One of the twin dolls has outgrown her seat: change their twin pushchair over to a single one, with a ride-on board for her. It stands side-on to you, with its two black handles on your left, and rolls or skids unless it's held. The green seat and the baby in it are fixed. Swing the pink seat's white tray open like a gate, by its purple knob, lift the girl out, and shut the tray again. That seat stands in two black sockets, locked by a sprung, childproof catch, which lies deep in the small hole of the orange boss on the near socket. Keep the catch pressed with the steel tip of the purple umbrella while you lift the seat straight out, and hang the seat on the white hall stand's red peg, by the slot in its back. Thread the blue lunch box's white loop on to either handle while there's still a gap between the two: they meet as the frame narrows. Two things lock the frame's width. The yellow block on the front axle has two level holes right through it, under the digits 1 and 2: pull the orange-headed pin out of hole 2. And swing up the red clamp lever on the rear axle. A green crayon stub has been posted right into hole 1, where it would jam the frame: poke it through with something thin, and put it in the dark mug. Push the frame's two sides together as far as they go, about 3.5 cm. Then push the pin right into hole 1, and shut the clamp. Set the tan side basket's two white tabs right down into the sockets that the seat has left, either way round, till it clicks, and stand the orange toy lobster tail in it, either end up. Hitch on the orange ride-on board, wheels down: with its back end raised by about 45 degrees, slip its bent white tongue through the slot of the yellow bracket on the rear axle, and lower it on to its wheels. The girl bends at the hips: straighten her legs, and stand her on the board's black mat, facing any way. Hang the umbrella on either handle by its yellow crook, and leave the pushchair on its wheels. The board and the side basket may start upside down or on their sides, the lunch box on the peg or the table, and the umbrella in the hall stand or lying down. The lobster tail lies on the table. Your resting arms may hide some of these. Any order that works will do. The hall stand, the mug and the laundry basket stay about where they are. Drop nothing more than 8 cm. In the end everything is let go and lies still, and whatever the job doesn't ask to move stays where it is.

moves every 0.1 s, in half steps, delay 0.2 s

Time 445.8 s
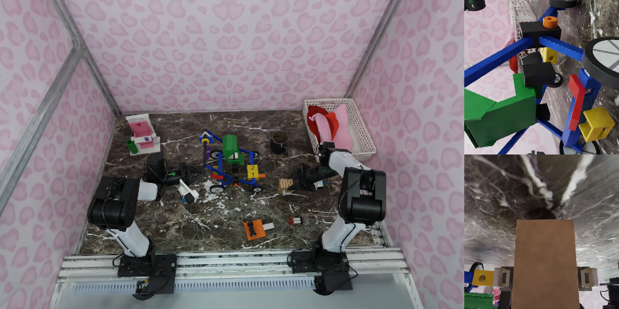C557 R552738366435576499506504400037 L471722372592520533481598495000

R484512474488500507490
R486508476488500507490
R484506474486500508490
R484506474486500508490
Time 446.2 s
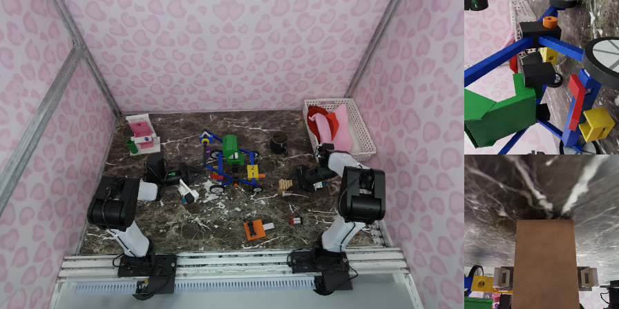C557 R552740366435576500506505400037 L471722372592520533481598495000

R484504474486500508490
R484504474486500508490
R486504473487500506490
R486504473487500506490
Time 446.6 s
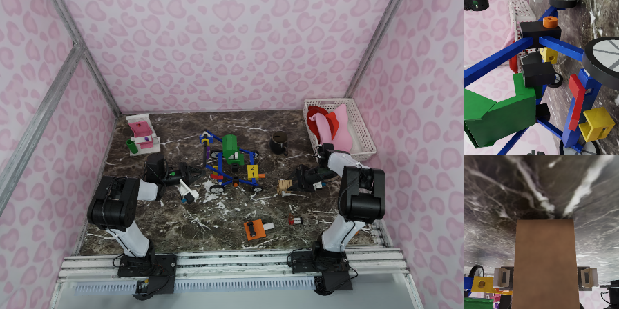C557 R552740367434575500506505400037 L471722372592520533481598495000

R486504473487500506490
R486504473487500506490
R486504473487500506490
R487502474487500506490
R491502479490500503490
R496502485491500502490
R498502488494500502490
